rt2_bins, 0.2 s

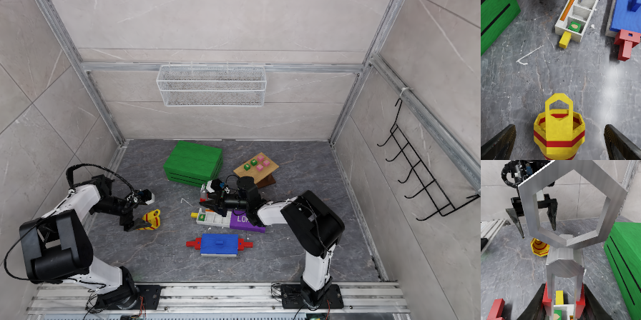R 294 68 143, 16 97 -18, 99 -17 -1, 31. L 261 285 95, 17 -62 -77, -97 -26 0, 88. Camera -138 -54 877, 65 -1 -76, -1 -100 1

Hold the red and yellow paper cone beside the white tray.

0 146 103 150 129 127 109 177 128 128 128 128 128 128 10
